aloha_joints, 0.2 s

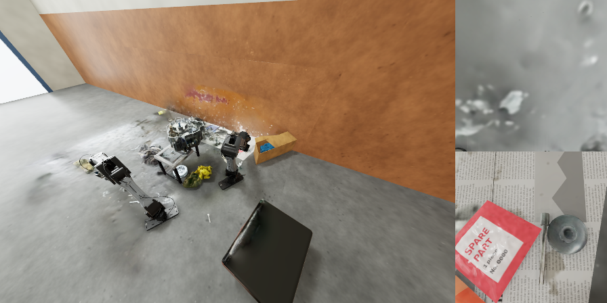R joints -52 76 35 -10 3 7, 196 -531 76, 34 -53 -78, -87 -50 -3, 23. L joints 26 130 112 -67 2 -36, 417 459 62, 9 0 -100, 89 -46 8, 17. Camera -491 77 903, 61 -38 -69, -52 -85 0
[0.459, 2.274, 1.947, -1.164, 0.041, -0.636, 0.18, -0.911, 1.331, 0.618, -0.179, 0.059, 0.126, 0.25]

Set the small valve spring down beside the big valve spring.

[0.465, 2.288, 1.971, -1.178, 0.003, -0.644, 0.00, -0.917, 1.346, 0.624, -0.169, 0.069, 0.135, 0.24]
